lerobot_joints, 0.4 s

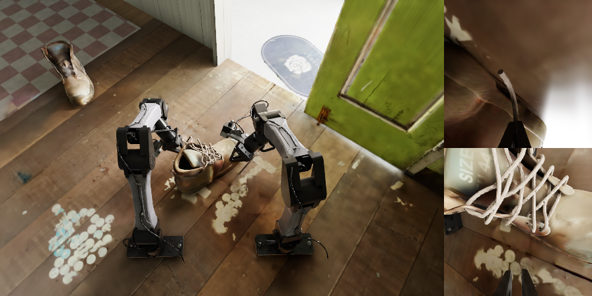R joints 11 98 76 -66 -40 -47, 284 -56 154, -11 64 -76, 83 -36 -43, 12. L joints -1 129 103 -81 28 -95, 365 150 65, -28 -45 -84, 94 6 -35, 4. Camera -173 -31 1008, 51 1 -86, -1 -100 -3
{"right_j1.pos": 11.4, "right_j2.pos": 97.8, "right_j3.pos": 76.2, "right_j4.pos": -66.3, "right_j5.pos": -40.0, "right_j6.pos": -46.5, "right_grip.pos": 14, "left_j1.pos": -0.9, "left_j2.pos": 129.3, "left_j3.pos": 103.3, "left_j4.pos": -81.4, "left_j5.pos": 27.9, "left_j6.pos": -94.9, "left_grip.pos": 4}

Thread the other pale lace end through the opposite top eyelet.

{"right_j1.pos": 11.4, "right_j2.pos": 97.8, "right_j3.pos": 76.2, "right_j4.pos": -66.3, "right_j5.pos": -40.0, "right_j6.pos": -46.5, "right_grip.pos": 13, "left_j1.pos": -0.7, "left_j2.pos": 130.6, "left_j3.pos": 105.9, "left_j4.pos": -82.6, "left_j5.pos": 28.0, "left_j6.pos": -73.3, "left_grip.pos": 0}
